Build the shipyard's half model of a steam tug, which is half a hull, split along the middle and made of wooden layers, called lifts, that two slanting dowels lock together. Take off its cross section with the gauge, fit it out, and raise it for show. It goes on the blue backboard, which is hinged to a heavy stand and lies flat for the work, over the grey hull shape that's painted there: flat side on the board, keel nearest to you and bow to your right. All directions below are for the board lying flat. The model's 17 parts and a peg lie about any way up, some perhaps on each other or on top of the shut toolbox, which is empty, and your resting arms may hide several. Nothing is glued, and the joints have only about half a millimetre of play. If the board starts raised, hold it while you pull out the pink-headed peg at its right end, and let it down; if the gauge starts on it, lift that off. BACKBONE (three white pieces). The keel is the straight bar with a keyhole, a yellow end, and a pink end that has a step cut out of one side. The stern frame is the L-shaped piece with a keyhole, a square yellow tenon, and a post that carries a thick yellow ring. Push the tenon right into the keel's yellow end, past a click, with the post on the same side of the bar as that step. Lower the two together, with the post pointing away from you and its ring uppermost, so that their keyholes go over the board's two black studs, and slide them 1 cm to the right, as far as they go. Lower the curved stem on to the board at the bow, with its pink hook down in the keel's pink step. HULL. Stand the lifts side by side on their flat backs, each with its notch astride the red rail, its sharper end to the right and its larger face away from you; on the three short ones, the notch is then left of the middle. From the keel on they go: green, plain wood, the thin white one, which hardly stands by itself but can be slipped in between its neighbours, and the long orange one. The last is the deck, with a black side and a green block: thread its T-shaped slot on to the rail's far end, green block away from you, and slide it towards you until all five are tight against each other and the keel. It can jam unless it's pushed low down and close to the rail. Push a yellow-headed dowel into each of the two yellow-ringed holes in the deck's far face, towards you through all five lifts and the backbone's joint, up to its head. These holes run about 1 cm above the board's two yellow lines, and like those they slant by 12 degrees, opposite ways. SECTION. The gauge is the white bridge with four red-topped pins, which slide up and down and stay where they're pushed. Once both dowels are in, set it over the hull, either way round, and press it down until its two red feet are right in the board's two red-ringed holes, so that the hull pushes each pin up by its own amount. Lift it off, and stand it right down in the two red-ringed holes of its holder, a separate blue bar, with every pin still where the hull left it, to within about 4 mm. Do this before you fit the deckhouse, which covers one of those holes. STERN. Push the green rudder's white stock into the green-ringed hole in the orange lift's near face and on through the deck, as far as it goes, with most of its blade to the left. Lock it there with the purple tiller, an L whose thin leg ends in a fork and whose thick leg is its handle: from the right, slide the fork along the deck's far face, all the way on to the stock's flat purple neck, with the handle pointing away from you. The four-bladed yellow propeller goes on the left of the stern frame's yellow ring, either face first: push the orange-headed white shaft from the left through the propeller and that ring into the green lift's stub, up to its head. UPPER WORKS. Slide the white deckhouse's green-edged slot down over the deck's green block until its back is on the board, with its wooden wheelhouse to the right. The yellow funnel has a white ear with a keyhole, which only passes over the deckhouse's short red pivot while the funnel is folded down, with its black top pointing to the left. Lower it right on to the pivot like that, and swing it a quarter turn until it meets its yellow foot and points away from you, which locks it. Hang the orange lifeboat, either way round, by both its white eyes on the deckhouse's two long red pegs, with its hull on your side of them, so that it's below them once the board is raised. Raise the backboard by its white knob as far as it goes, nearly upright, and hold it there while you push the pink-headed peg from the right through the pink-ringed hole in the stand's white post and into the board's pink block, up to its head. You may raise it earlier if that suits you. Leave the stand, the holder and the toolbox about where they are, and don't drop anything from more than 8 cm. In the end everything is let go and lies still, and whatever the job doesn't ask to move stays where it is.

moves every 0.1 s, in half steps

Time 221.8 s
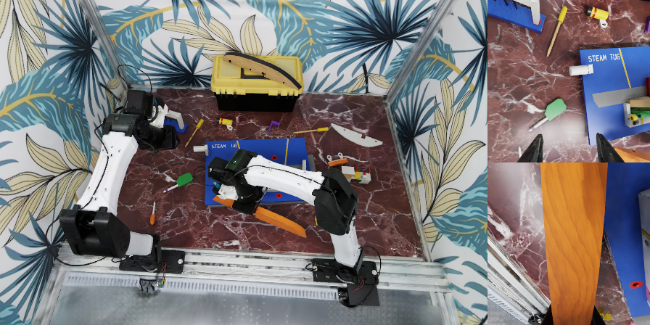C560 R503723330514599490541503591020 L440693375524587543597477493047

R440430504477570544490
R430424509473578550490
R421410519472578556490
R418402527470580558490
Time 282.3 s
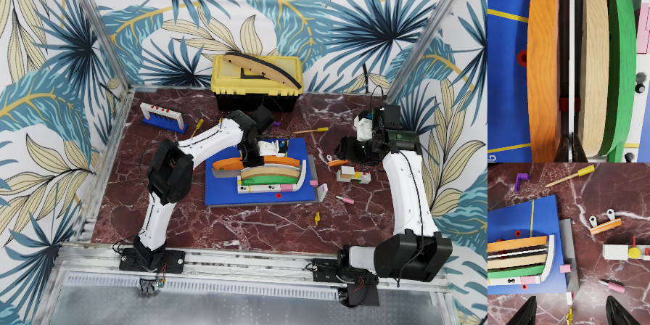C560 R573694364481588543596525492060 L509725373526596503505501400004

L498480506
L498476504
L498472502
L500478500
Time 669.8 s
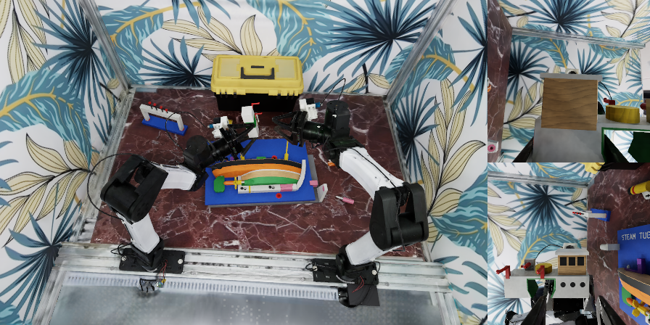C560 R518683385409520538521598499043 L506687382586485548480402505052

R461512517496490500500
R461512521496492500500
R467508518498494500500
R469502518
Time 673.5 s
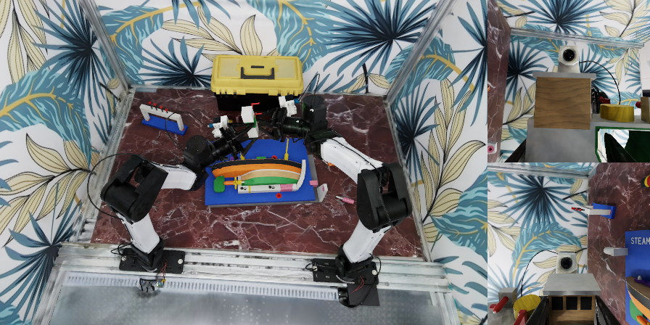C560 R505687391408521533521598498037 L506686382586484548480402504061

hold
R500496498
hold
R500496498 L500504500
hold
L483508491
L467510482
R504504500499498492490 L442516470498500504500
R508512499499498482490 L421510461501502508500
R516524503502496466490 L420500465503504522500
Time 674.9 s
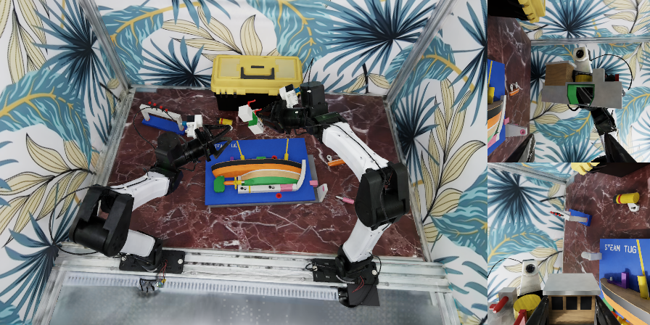C560 R508688394418545534549587503037 L485685378587500549502400497061

R549628487484496405490 L451548485488510559500
R553626481484494401490 L447548479486510559500
R559620480486494401490 L442546478486510561500
R565612482487496399490 L436542474488510563500
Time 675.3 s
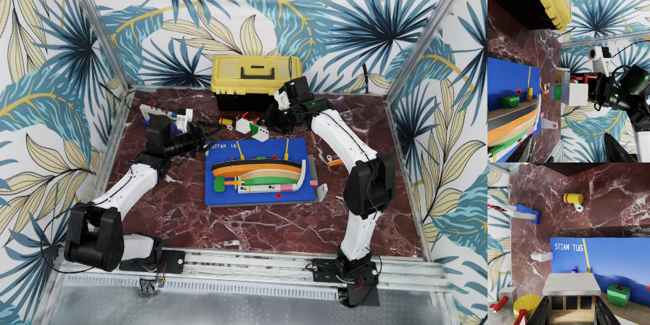C560 R511701395443576532581559502037 L477687379584524549529404497061

R571608481487496399490 L432542468488510565500
R573606483487496399490 L419542463489510573500
R575604483487496399490 L407542460489510581500
R565596480489498421490 L393544461490508591500
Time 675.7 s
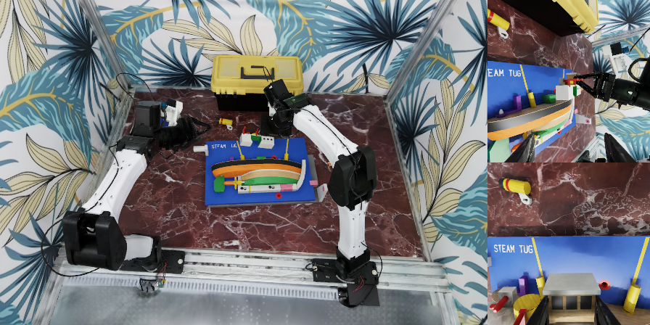C560 R516714395479593529598521503037 L465686380572549549559419494061

R554586474490498443490 L383556459486508599500
R544566475492498464490 L387560457482506595500
R535556480492498474490 L389556455482506591500
R523538484495498482490 L403546456485504577500
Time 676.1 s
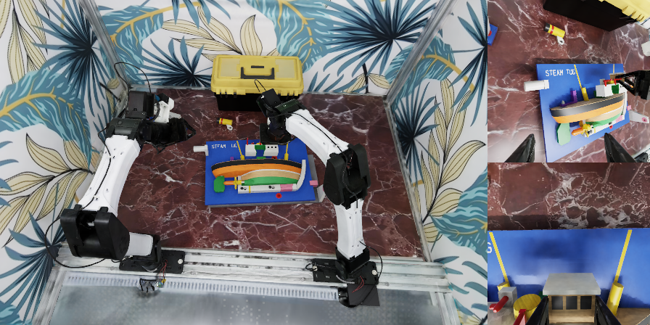C560 R520722393493596527600506503037 L451690379546575547587452492061

R517526489495498486490 L413536462486502565500
R515524487495498488490 L432526468487502549500
R517524485493498488490 L448518473488500535500
R517524483493498488490 L464512476489498523500
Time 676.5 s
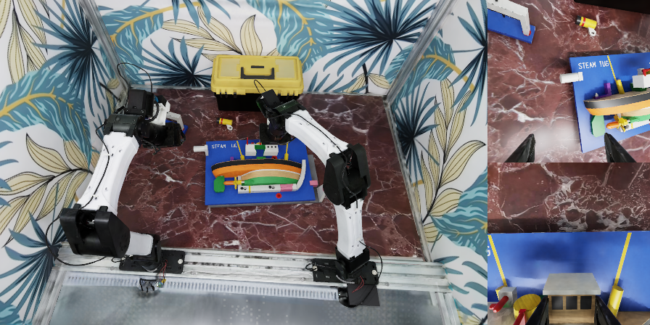C560 R520722394494596529600505503037 L443692377529584545596473491061

R517522483491498489490 L476510477491498513500
R515518485493498490490 L483506481493498508500
R509512487493498492490 L489504483492498505500
R507512490494500494490 L489504481492496505500
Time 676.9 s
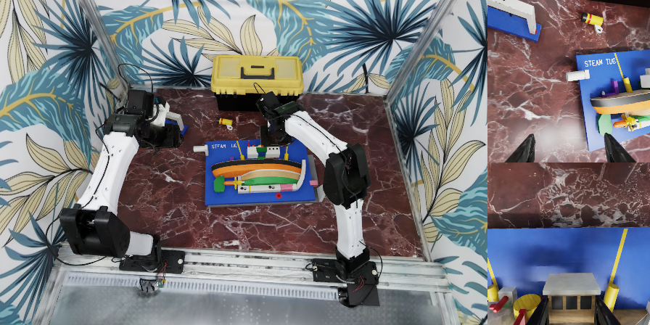C560 R522724393497596527600502504037 L441693376526586545597476490061

R505508492 L491504481492496503500
R502508496 L491502485494498502500
R500506500 L495500488
R500504500 L498496494
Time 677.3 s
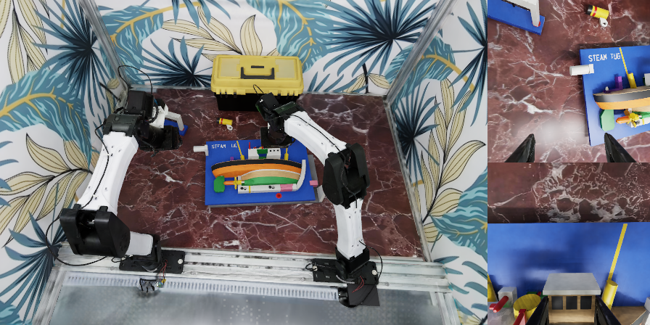C560 R522725391499597525600500504037 L440694374524588542597477492061

L500496496
R498496504 L500494500
R498496504 L500496500
R498496502 L502496500
R498496502 L500496500
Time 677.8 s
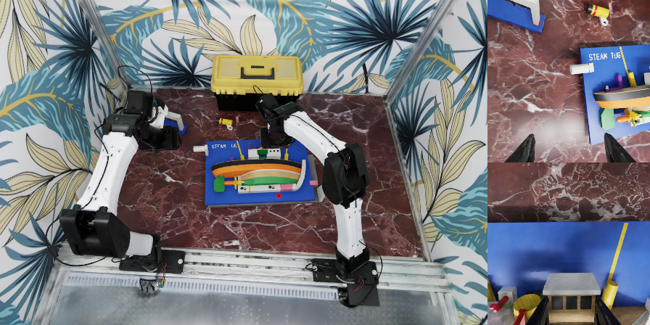C560 R522725391499597524600500504037 L440694374524588542597477492061

R498496502
R498496502
R498496502
R498496504
R498496502
R498496502
R498496502
R498496502
hold
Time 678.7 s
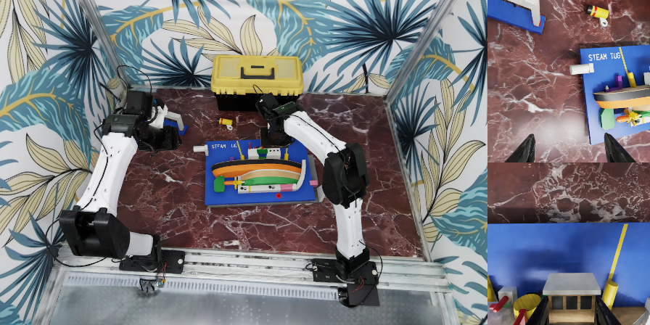C560 R522725392499597525600500504038 L440693374524587542597477492061

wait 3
R500500496
R498500494502500502490
R498500494
R497500492
R499498492
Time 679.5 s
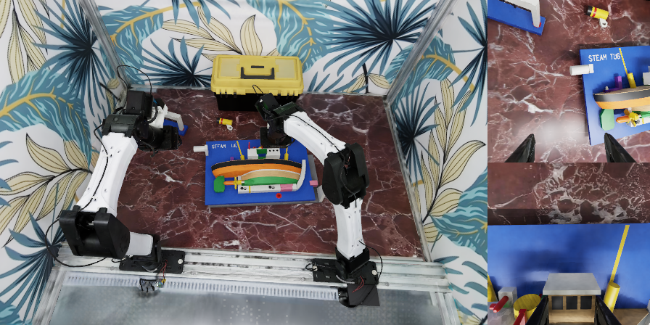C560 R522725392498597525600501504038 L440693374524587543597477492061

R501498492
R501498490
R503498486
R501498480498498500490
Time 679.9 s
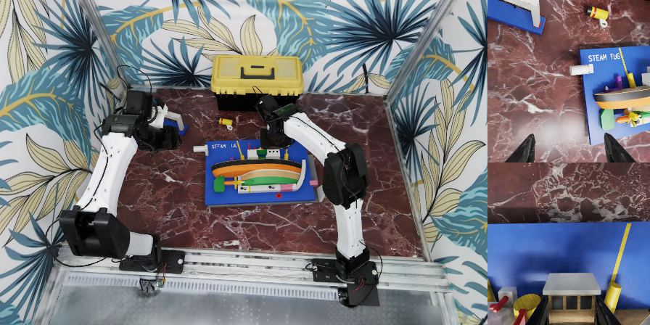C560 R522726391498597525600501503038 L440693374524587543597477492061

R502500476
R501500480
R501496488
R501492490
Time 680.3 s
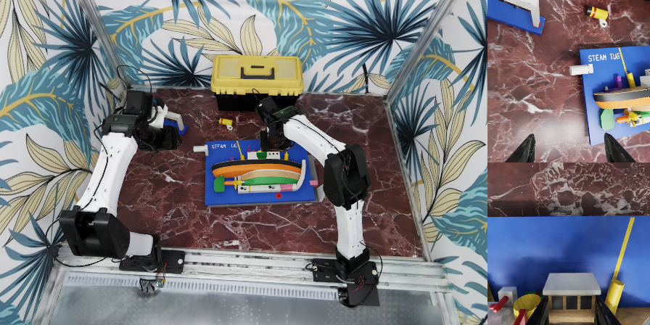C560 R522727390499597525600500504038 L440693374524587543597477492061

R501494490
R501496490
R501498490
R501500490
R501500490
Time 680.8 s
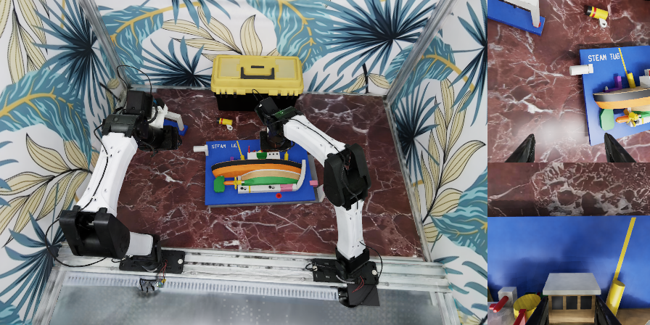C560 R522728390499597525600500504038 L440693374524587543597477492061

R501500490
R501500490
R501502492
R504502494
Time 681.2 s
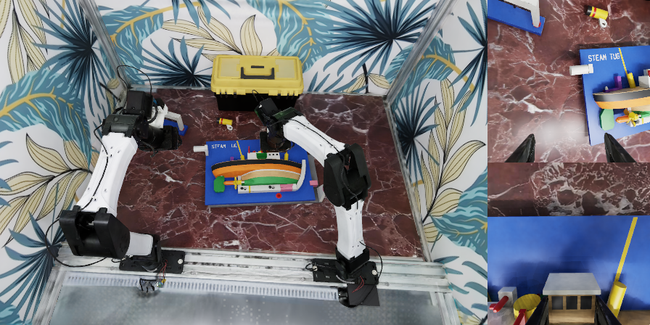C560 R522728390498597525600501504038 L440693374524587543597477492061

R506504496
R506502496
R506502494
R506500494
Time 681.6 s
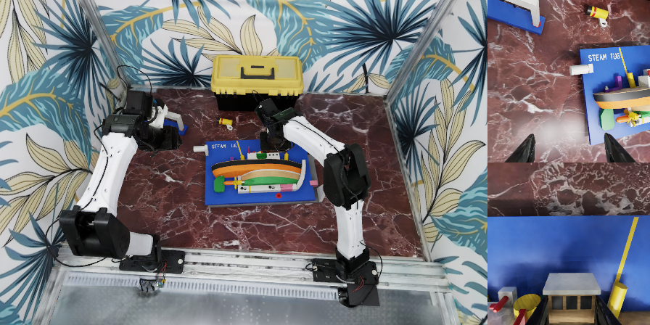C560 R522729390498597525600501504038 L440693374524587543597477492061

R506500494
R506498494
R506498494
R506498496
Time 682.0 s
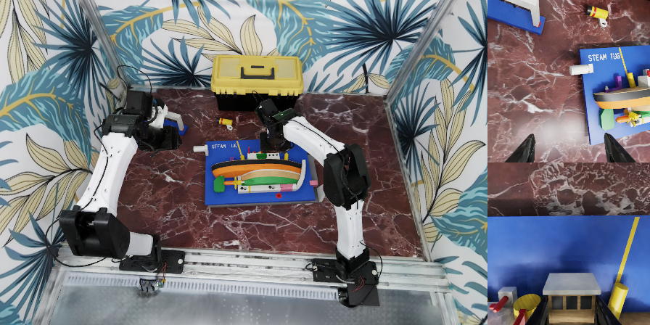C560 R522729390498597525600501504038 L440693374524587543597477492061

R504498494
R504498494
R504498494
R504498496
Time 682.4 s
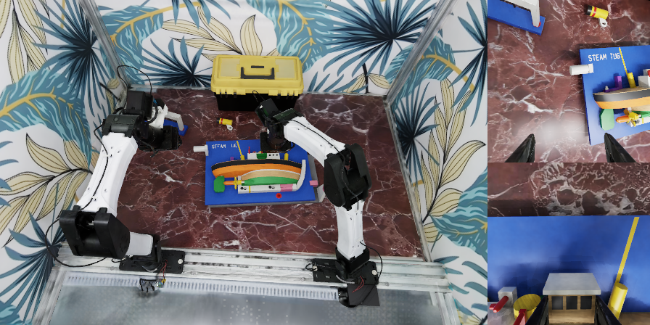C560 R522729390498597525600501504038 L440693374524587543597477492061

R502498498
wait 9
R502510498
R504522500
R504532500
R504544500
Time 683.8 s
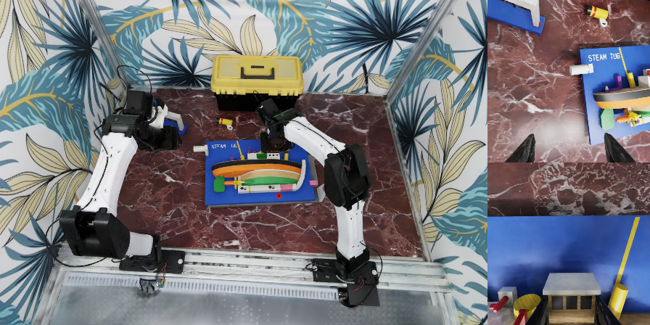C560 R522730390497597525600502504038 L440693374524587543597477492061

R509554491496500494490
R513556485491500491490
R517554483489500489490
R517550483489500489490
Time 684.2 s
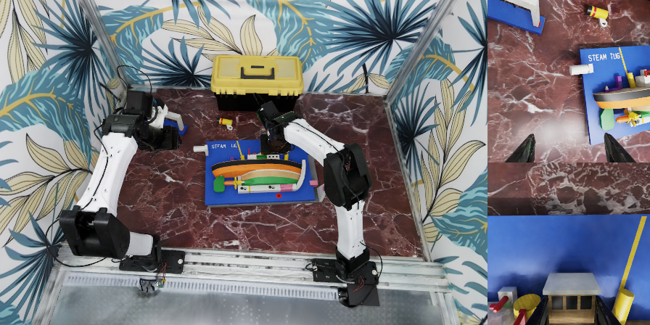C560 R522732390497597526600502504038 L440693374524587543597477492061

R517548483489500489490
R517548483489500489490
R517548483489500489490
R510528493496502494490
R500510506502502498490
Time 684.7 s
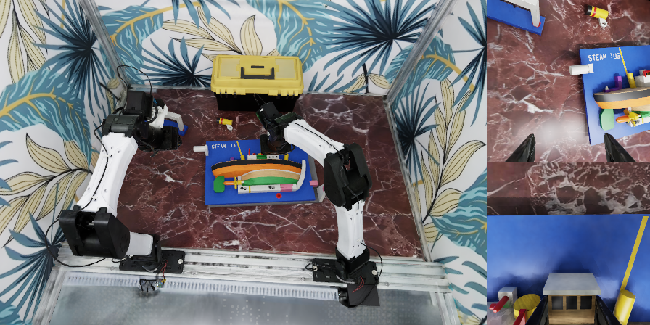C560 R522732390497597526600502504038 L440693374524587543597477492061

R500506506
R500508504
R500506504
R502508506
R500508506
R500508504
R500506504
R500506506
R500506504
R500506504
R500506504
R500506504
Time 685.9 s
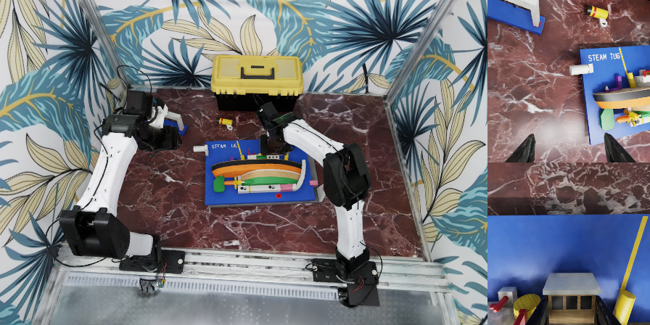C560 R522733390498597526600501504038 L440693374524587543597477492061

R500506504
R500502504
R500498504
R500498504
R500498504
R500498504
R500498504
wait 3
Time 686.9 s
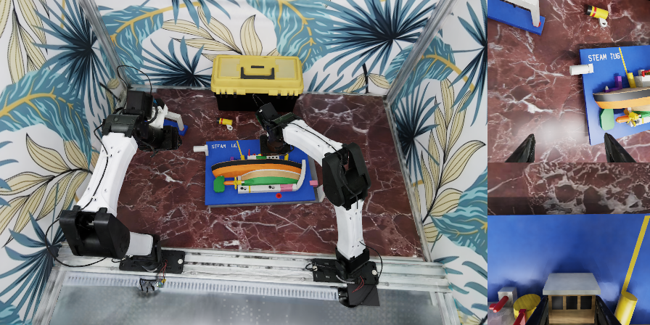C560 R522733390498597526600501504038 L440693374524587543597477492061

R500498502500500502514 L500500500500500500474
R500498502500500502506 L500500500500500500474
R498498500500500502505 L500500500500498500486
R494498500
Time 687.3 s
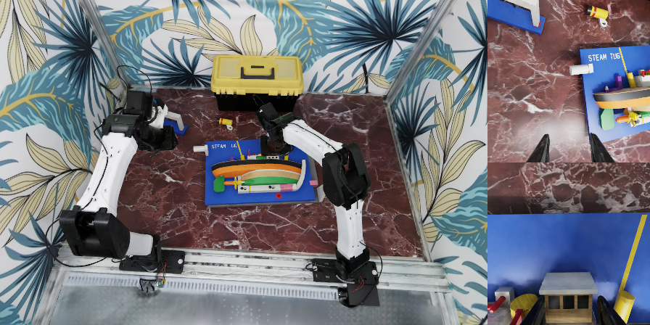C560 R523733389499597525600500504044 L440693374524587543597477492035

R494498500
R494498502
R494498500
R494498500
R494498500
R494498502
R496498502
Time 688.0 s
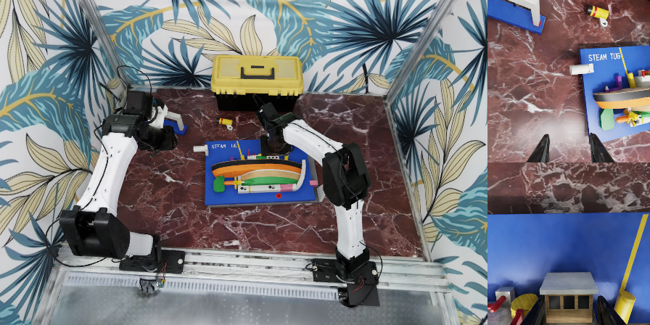C560 R523733389498597525600501504044 L440693374524587542597477493035

R498484498 L509498517504514506500
R498468494 L518498533507528510500
R499446486 L532498560513550519500
R503426480 L545490581520568525500
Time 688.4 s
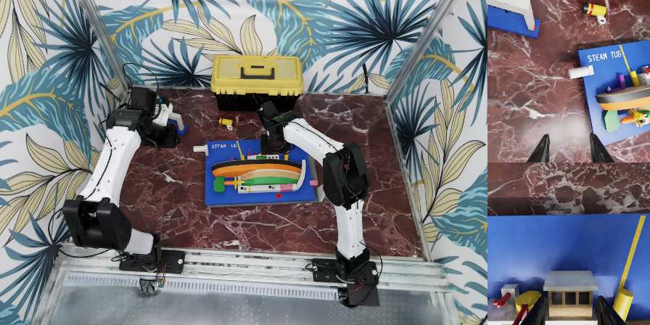C560 R522732390498597525600501503044 L441695377524588540597480485035

R536410464504502504500 L552486593526580528500
R565396450508504507500 L552484595528586530500
R600394435513506513500 L552492593528588530500
R620404434513508515500 L554502591526590532500
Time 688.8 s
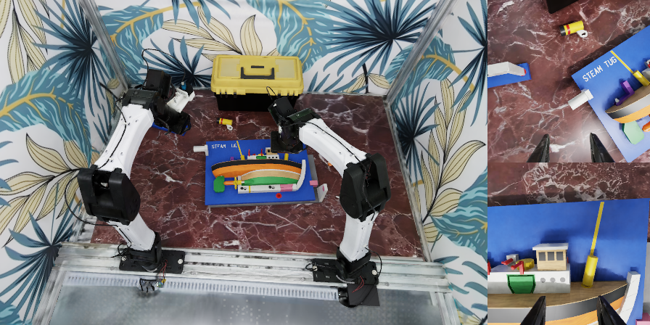C560 R532717383494596529600506499044 L450695394528588539583498445035

R624420436513506515500 L556520587526592532500
R614428438513502515500 L556536585524592533500
R608434437513500515500 L554560585524592531500
R606434435513498515500 L556576589524592531500
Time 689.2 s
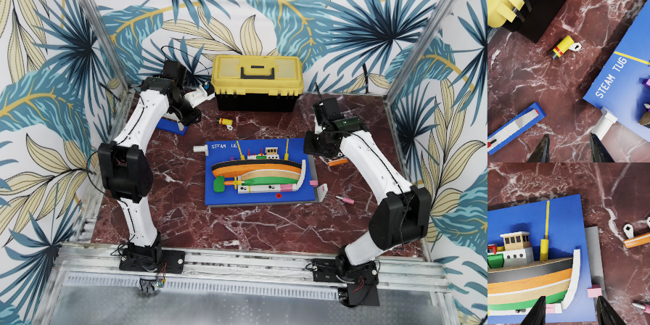C560 R554705375489592537598515491044 L457703408530589535553515416035

R594440436511496513500 L558592590526594530500
R584448438509494513500 L560600592526594528500
R563462446507490510500 L558592586526588526500
R547474449503488510500 L551582581526582524500
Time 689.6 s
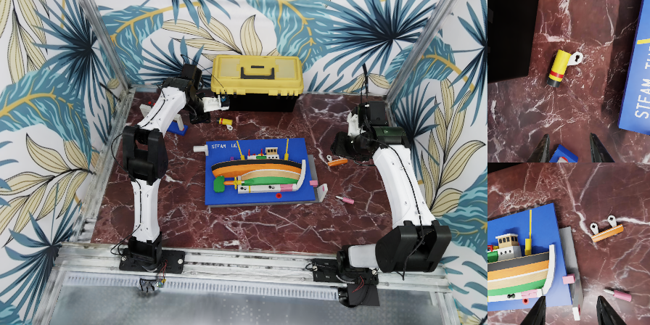C560 R570695368486588545597522487044 L465721422530591530512527404035

R523484458500486506500 L544562563521570521500
R510490467500488506500 L537550552519560517500
R496492476502488504500 L526534534513544513500
R493492482502490502500 L519528521509534509500
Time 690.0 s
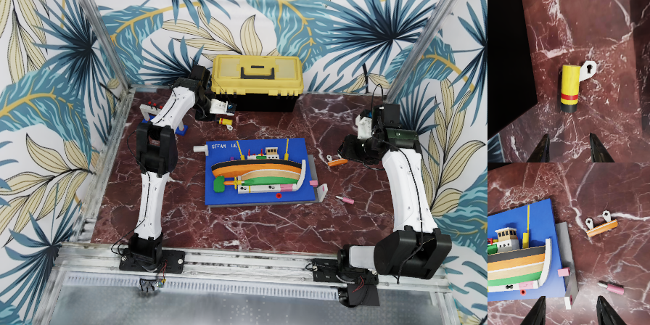C560 R574694365482588544596525488044 L469728430531590530485536408035

R491492487502490502500 L513518509504522506500
R491494487502492500500 L510512499500514504500
R493494488502494500500 L510510497498510502500
R493494490504494500500 L510508497498508502500
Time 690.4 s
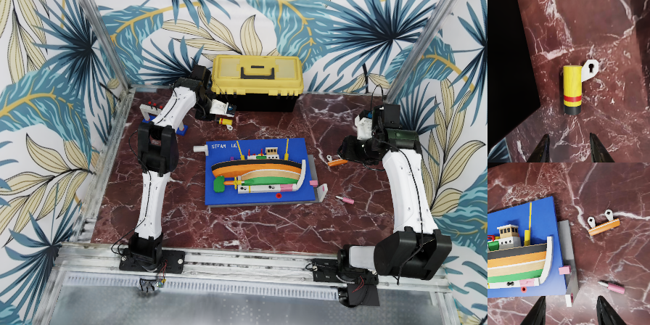C560 R573694364481588543596525490044 L469729431531590530480537410035

R495494492 L512510497498508500500
R498498494 L510514495496506500500
R498504496 L510514493496506500500
R500508498 L506508494
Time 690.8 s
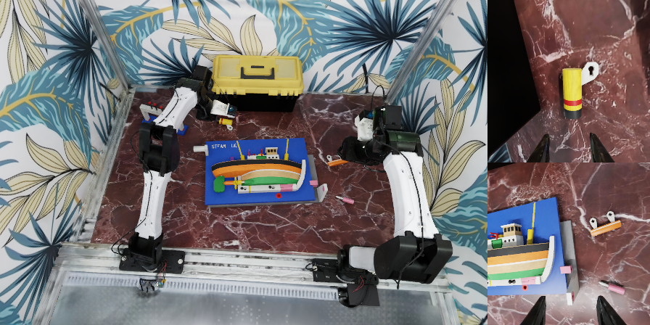C560 R573693364480587544596525493044 L470730431531591529477537410035

R500506498 L504502494
L502496498
L502496500
L502496500
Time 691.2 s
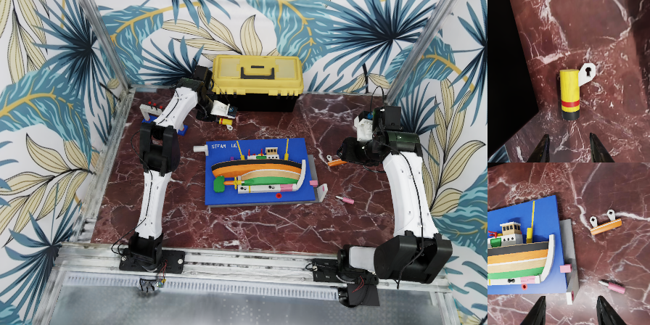C560 R573694363480588544596525493044 L471730431531591528476536410035

hold
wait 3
L502512502
L506522506
L509530509498500500500
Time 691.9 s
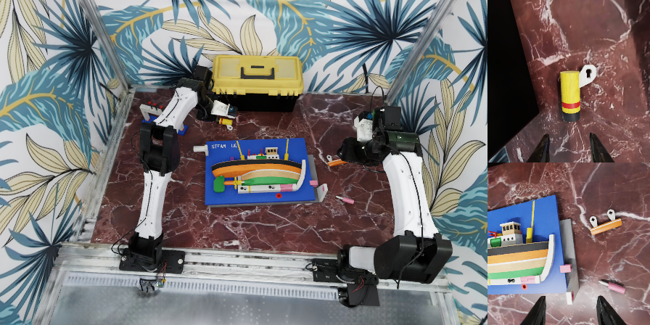C560 R573694363480588544596525493044 L471731431532591528476536410035

L513538511
L515536513
L517528515
L517520519504500498500
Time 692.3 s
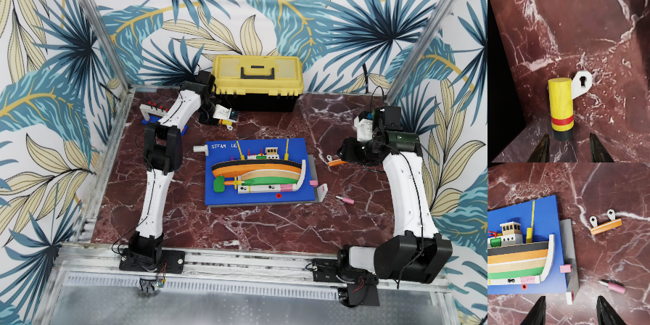C560 R573694363480588544596525493044 L472738431531592525475533409035

L515516521
L511510515
L511510513
L511510513
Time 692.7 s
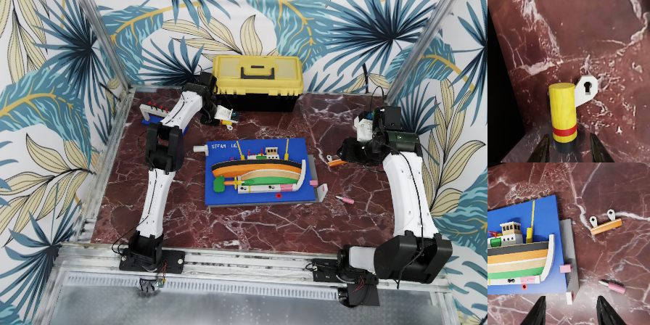C560 R573694363480588544596525493044 L473740433532591525475534409035

L513512513
L513514513
L513514513
L511512515
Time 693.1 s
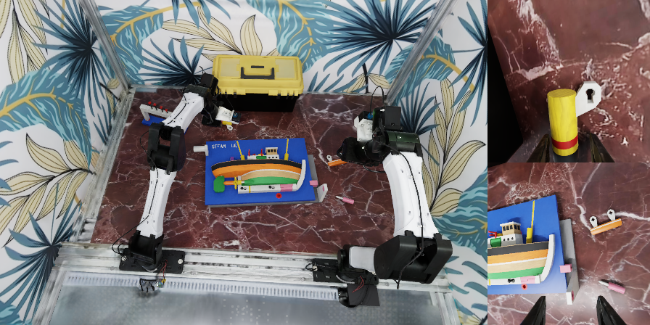C560 R573694363480588544596525493044 L474743433532591525474534409035

L509508511
L507504510
L505500510
L505500508
